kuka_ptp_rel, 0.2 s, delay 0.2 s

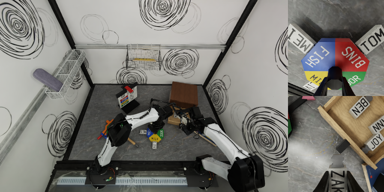R joints 13 65 44 -50 -4 -20, 231 -239 99, 32 13 -94, 54 -84 7, 26. L joints -57 121 102 -70 0 -95, 226 -35 74, 0 0 -100, 63 -78 0, 26. Camera -137 52 894, 64 -1 -77, 0 -100 1

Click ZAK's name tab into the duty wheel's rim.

R: PTP_REL {A1 3.38, A2 0.03, A3 -2.66, A4 0.12, A5 -2.85, A6 -7.75}
R: GRIP(19.4)
L: GRIP(19.3)
